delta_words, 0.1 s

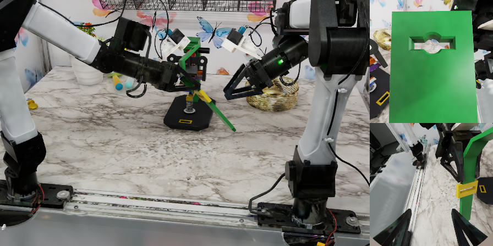R 101 414 902, -83 54 -12, 6 29 95, 74. L 19 434 990, 92 37 11, 24 -33 -91, 36. Camera 617, 0 48 88, 100 0 0

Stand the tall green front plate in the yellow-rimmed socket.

R left 14 down 19 near 32 ccw 1 open 1 L left 4 up 13 away 14 tipnear 2 ccw 8 tipleft 5 close 11
